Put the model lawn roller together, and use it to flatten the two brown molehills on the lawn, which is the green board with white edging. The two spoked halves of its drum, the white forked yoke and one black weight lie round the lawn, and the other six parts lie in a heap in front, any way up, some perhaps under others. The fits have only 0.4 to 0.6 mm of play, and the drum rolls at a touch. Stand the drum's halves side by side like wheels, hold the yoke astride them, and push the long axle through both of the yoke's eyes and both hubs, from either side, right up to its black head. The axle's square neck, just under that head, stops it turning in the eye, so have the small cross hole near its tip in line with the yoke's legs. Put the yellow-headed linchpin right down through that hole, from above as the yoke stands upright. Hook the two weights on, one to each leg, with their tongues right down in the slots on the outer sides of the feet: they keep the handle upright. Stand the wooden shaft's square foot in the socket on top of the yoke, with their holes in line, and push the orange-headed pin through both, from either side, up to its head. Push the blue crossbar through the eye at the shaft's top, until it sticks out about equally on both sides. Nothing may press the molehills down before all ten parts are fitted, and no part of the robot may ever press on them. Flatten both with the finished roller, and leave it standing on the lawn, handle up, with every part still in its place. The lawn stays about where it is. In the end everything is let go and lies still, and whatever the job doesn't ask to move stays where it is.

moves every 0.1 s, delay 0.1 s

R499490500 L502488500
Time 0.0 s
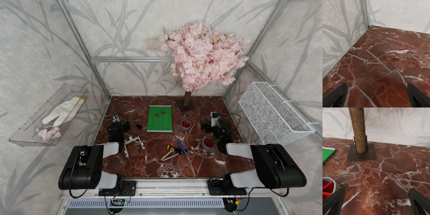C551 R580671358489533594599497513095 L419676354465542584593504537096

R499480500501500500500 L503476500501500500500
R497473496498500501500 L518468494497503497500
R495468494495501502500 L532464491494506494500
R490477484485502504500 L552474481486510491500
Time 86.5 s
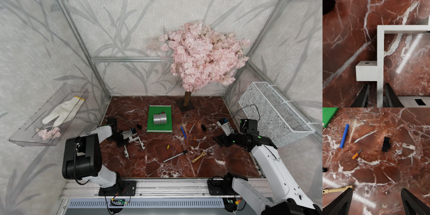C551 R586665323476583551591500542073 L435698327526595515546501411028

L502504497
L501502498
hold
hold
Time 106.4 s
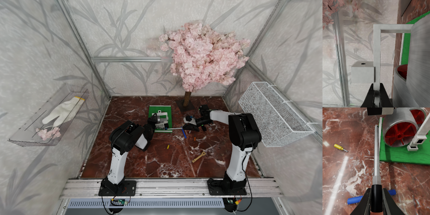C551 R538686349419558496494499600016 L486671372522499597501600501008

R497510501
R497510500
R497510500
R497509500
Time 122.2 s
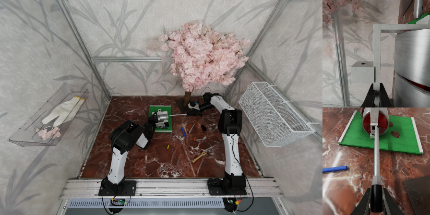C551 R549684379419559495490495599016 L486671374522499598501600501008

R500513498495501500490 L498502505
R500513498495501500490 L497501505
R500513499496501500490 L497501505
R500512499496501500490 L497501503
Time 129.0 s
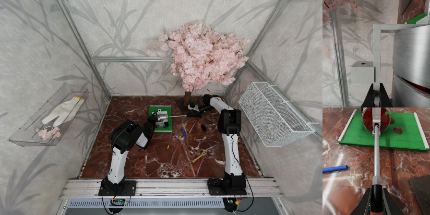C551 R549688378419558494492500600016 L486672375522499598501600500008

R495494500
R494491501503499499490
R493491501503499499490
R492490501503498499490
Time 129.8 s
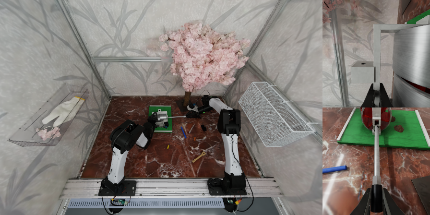C551 R549689378419558494493500600016 L486672375521499598501600500008

R494490500
R494490501503499499490
R495491500
R496493500
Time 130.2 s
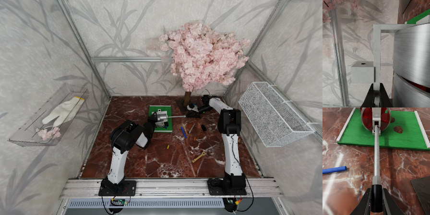C551 R548687378419559495493498600016 L486672375521499598501600500008

R496497499
R498501499
R502502500
R502502500
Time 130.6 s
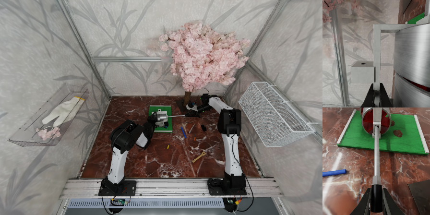C551 R547686378419559495492497600016 L486672375521499598501600501008

R502502499
R502502500
R502502500
R502502500
R502502499
R502502500
R501502499
R499502499
R497502499
R495502499
R493502500
R491502500
R489501500
R487500500
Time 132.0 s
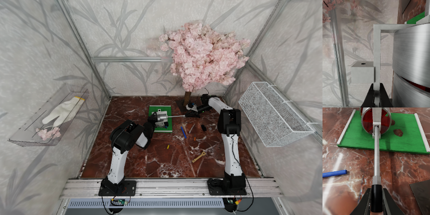C551 R546688378419559494493499600016 L486672375521500598500600500008

R487499500
R488497501 L500498500
R489496501 L500497500
R489496501503499500490 L500497500
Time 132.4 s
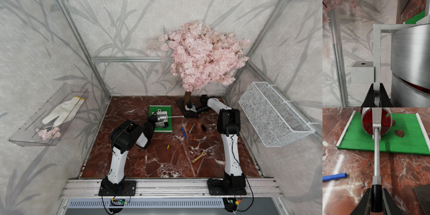C551 R544688377419558494493501600016 L486673375521501598500600499008

R489496502503498500490 L499497500
R489496502503498500490 L499497500
R489495502503498500490 L499497500
R489495502503498500490 L500497500
R490496502503498500490 L500497500
R491496502503498499490 L500497500
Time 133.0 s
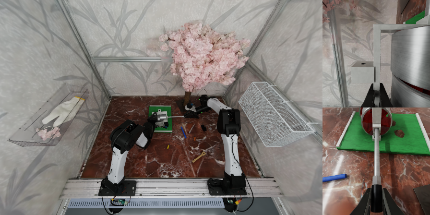C551 R543688377419558494493500600016 L486672375521500598500600500008

R494497502
hold
R504499500
R505499500
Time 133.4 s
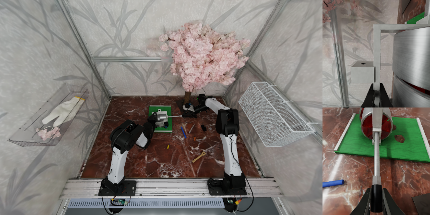C551 R540687378419558494491498600016 L486672375521500598501600500008

R505499500
R505499500
R505499500
R504500500
R503500499
R502500499
R502500499
R502500499
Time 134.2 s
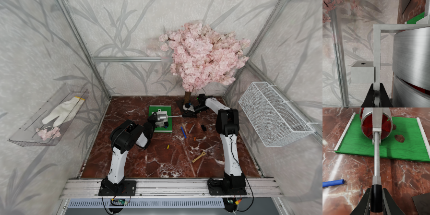C551 R541687378419559494491498600016 L486672375521500598501600500008

hold
hold
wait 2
R499501494 L502500495
R498502489 L503500490500500501493
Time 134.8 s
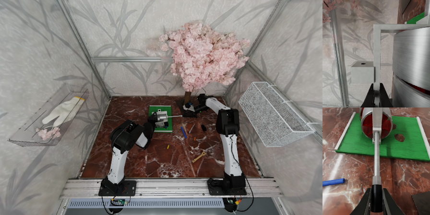C551 R541687378419559494492498600016 L486672375522500598501600500008

R498502490 L502500491
R498502494 L500499494
R497502499 L499500498
R497503500 L498500498
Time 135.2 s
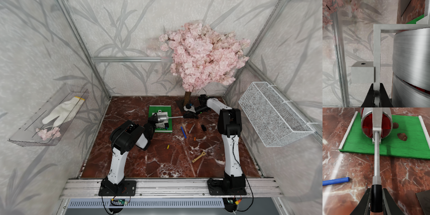C551 R542687375420560494492499600016 L487672373523500597500600500008

R497503500 L498500499
R497502500 L498500499
R497502500 L498500499
R497502500
R497502500
R497501501
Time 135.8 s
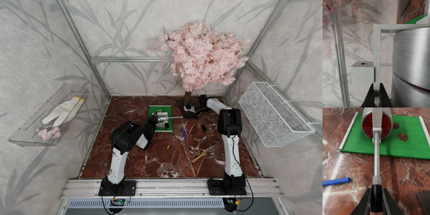C551 R542687375419559494492498600016 L486672372522500598500600500008

R498501501
R498501500
hold
hold
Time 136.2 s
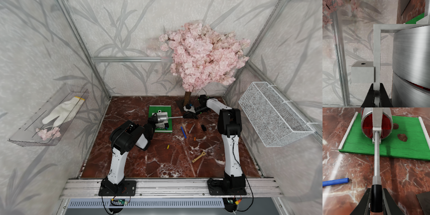C551 R541687375419559495492498600016 L486672372521500598500600500008

hold
hold
R494501499
R488501498
R482500498
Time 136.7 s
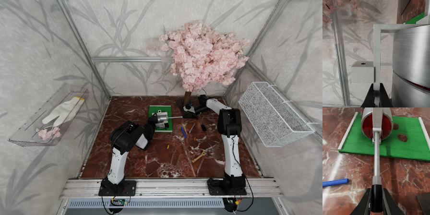C551 R540687375419558495492498600016 L486672372521500598500600500008

R479500498
R480499498
R483499499
R487499499
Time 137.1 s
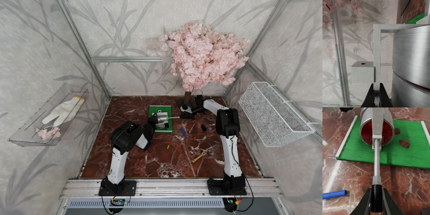C551 R533687374419558494491498600016 L486672372522500598500600500008

R489499499
R489499499
R488499500
R481499499
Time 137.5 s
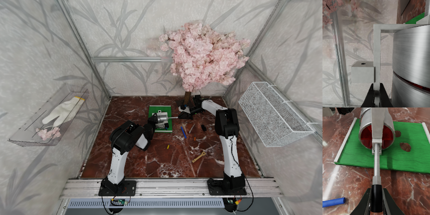C551 R531687374419558495492499600016 L486672372521500598500600500008

R474499498
R470499497 L503500500
R467500496 L504500499
R468500494 L507500498
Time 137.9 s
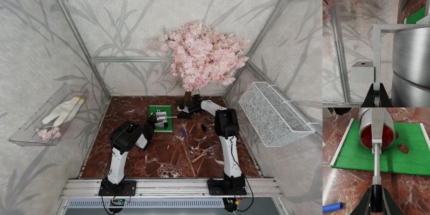C551 R529687376419559497494497600016 L483672373517499598499600501008

R468500493 L509500497500504500493
R470501491 L510501497500504499493
R471501490498497501490 L511501497500504499493
R472501490498497502490 L512501496500504499493
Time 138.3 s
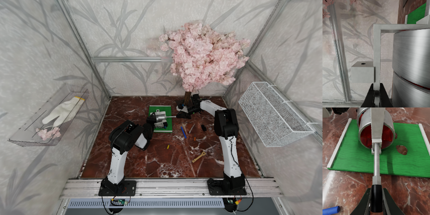C551 R528687376420560498495497600015 L483672373517499599499600501008

R472501490498497502490 L512501496500505499493
R472501490498497502490 L512501496499505499493
R472501490498497502490 L512501496499505499493
R472501490498497502490 L512501496499505499493
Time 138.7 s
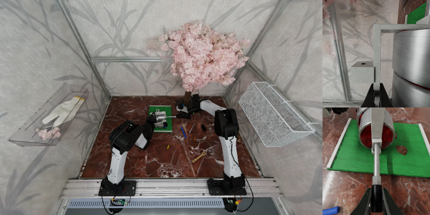C551 R528687376420560498495496600015 L483671373517499599499600501008

R472501490498497501490 L512501496499505499493
R472500490498497501490 L512501496499505499493
R472500490498497501490 L512501496499505499493
R473500490498497501490 L512501496499505499493
R473501490498496501490 L512501496499505499493
R473500490498496502490 L512501496499505499493
R473500490498496502490 L512501496499505499493
R473500490498496502490 L512501496499505499493
R500500500500500500490 L512501496499505498493
L512501496499505498493
L512501496499505498493
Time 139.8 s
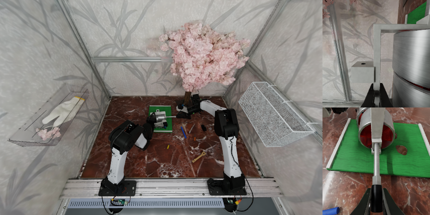C551 R528687376420560499495496600015 L483671373517499599498600501008

R498500500 L512501496499504498493
R498500500 L511501496499504498493
R498500500 L511501497500504498493
R498500500 L511501497500504498493
R498500500 L511501497500504498493
R498500500 L511501497500504498493
R498500500 L511501497500504498493
R498500500 L511501497500504498493
R498500500 L511501497500504498493
R498500500 L511501497500504498493
L511501497500504498493
L511501497500504498493
L511501497500504498493
L511501497500504498493
R507500496498499501490 L508501496500504498493
R515500493497497502490 L506501496500505498493
R517499495498497502490 L506501496500505498493
R518499496498497502490 L505501496500504498493
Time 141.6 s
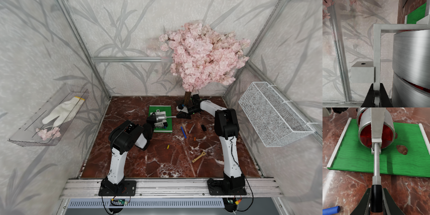C551 R529687375420560497494497600015 L484671373519500598499600501008

R515500498499498502490 L503501497
R512500499500498503490
R507500500500498503490 L498501500
R504500500500498503490 L498501500
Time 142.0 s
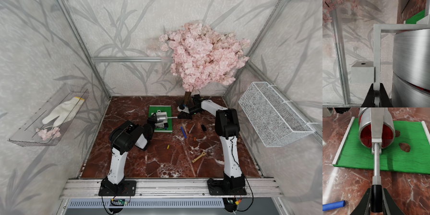C551 R531687374420560496494499600015 L485672372521500598500600500008

R502500500500498503490
R500500500500498503490
R501500500500498503490
R501500500501498503490
R501500501501498503490
R501500501501498503490
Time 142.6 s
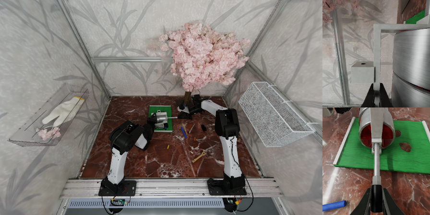C551 R531687374420560496494499600015 L485672372521500598500600500008

R501500501501498503490
R501500501501498503490
R501500501501498503490
R501500501501498503490
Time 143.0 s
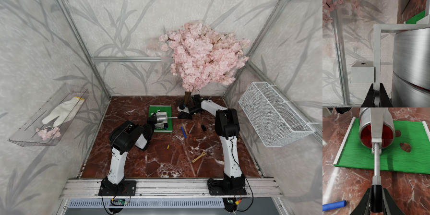C551 R531687374420560495493498600016 L485672372521499598500600501008

R501500500500499503490
hold
hold
hold
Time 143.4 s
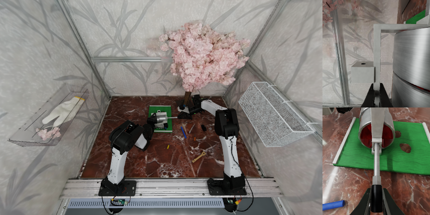C551 R531687374420559495492498600016 L485672372521499598500600501008

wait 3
R499499498 L498500499
R498499497 L498500498
R498499497 L498500498
R498499497 L498500499
R498498498 L498500499
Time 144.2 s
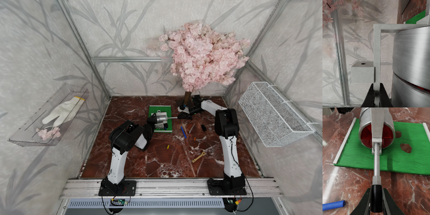C551 R531688374419558494492498600016 L485672372522499598501600501008

R498498498 L498500499
R498498498 L498500499
R498498498 L498500499
R498497499 L498500500
R498497500
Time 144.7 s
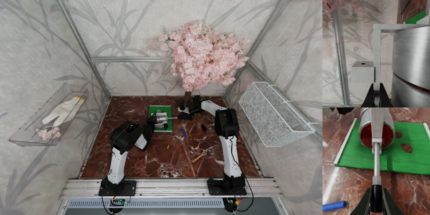C551 R530688373418558494492499600016 L485672371522499598500600501008

R499497500
R499497500
R499497500
R499497500
R499497500
R499497500
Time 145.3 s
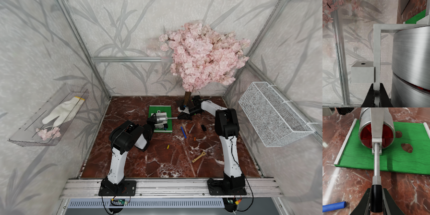C551 R530688373418557494493500600016 L485672371522499598500600501008

R499497500
R499497500
R499497500
R499498500
hold
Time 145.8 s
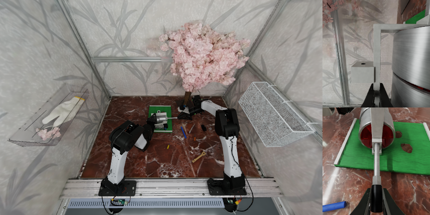C551 R530688373419558495493499600016 L485672371522499598501600501008

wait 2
R499499498 L500500498
R499499496 L500500496
R499499496 L500500496
R499499497 L500500497
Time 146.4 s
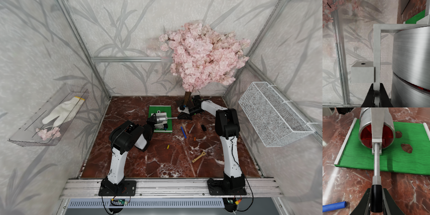C551 R530687373419559495493498600016 L485672371522499598501600501008

R499499498
R499500498
hold
hold
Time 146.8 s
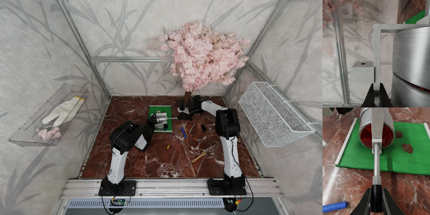C551 R530687373419559495493498600016 L485672371521499598501600501008

hold
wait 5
R502499498 L501500498499501500493
R503499496 L502500496
R503499496 L502500496
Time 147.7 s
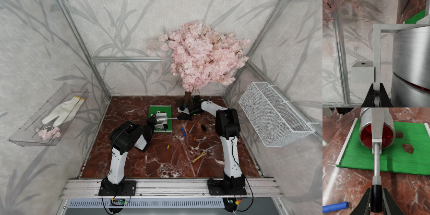C551 R530687372419559495492499600016 L484672370521499598500600501008

R503499499 L501500498
R503499501
R503499501
R503499501
R502499501
R502499501
R502499501
R502499501
R502499501
R502499501
R502499501
R502499501
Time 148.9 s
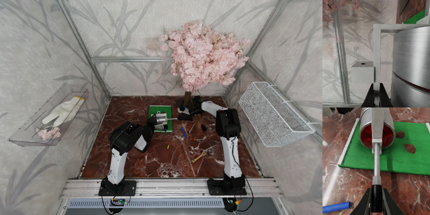C551 R530687371419559494492499600016 L485672369522500598500600500008

R502499501
hold
hold
R497500499
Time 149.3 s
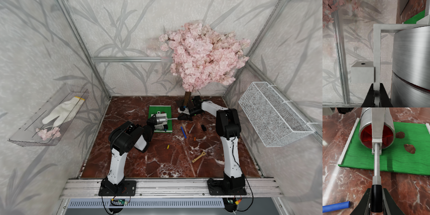C551 R530687371419559494492498600016 L485672369522500598501600500008

R492499499
R489499499
R486499499
R484499499
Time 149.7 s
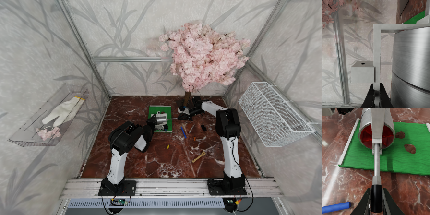C551 R530687371419558494492499600016 L485672369522500598501600500008

R483499499
R483499499
R483499499
R487498499
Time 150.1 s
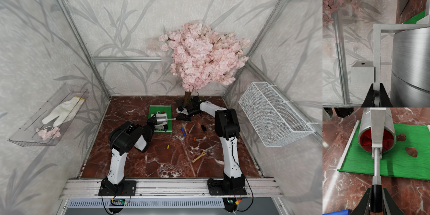C551 R526688371419558494492500600016 L485672369522500598501600500008

R490498500
R492498500
R492498500
R492498500
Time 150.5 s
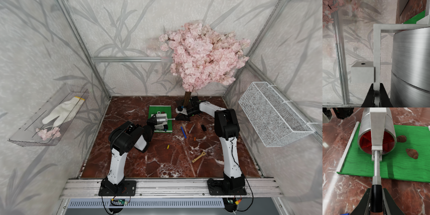C551 R526688370419558494492500600016 L485672369522500598501600500008

R493498500
R494498500
R496499500
R498499501
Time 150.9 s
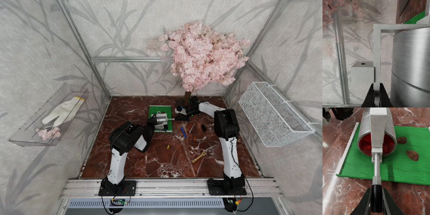C551 R524687370419558494492499600016 L485672369522500598501600500008

hold
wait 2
R497499501
R493500500
R490500500
